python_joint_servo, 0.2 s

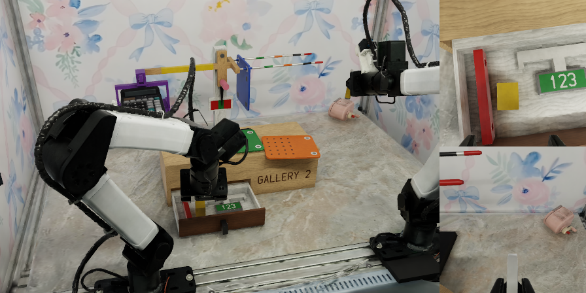R joints -5 71 49 1 -8 0, 409 -321 251, 93 6 -36, 4 -100 -4, 14. L joints -58 61 36 -44 -25 -46, 174 154 94, 51 -6 -86, -13 -99 -1, 54. Camera -658 297 701, 85 -19 -49, -21 -98 0
right.servo_j([-0.086, 1.234, 0.848, 0.021, -0.143, -0.006])
right.gripper.move(0.014)
left.servo_j([-1.014, 1.062, 0.634, -0.775, -0.433, -0.809])
left.gripper.move(0.054)

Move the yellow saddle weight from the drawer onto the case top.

right.servo_j([-0.022, 1.458, 1.047, 0.073, -0.012, -0.009])
right.gripper.move(0.000)
left.servo_j([-1.001, 1.053, 0.618, -0.755, -0.456, -0.822])
left.gripper.move(0.055)
